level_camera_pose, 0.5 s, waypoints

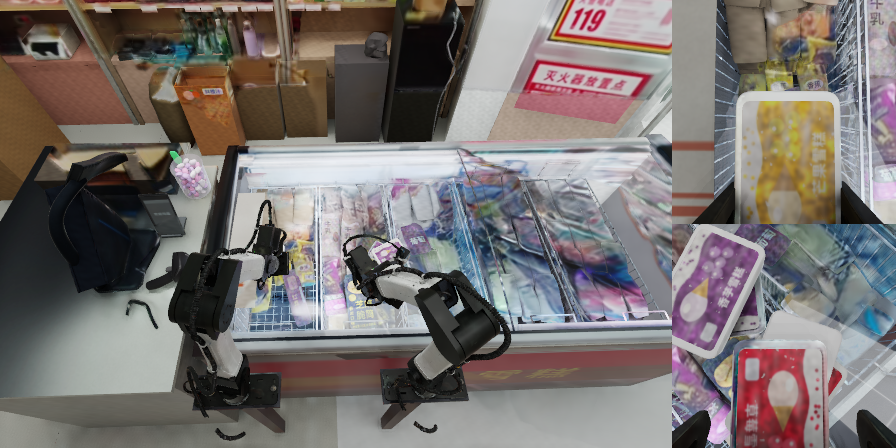R 150 959 457, 34 83 45, 78 2 -63, 93. L -191 990 535, -2 87 49, 100 0 4, 60. Camera 991, 0 82 57, 100 0 0
R537740364534583545578502437093 L452747384498587549600500504060

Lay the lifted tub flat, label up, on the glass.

R538742365533582546578504437094 L453748385498587550600500504058
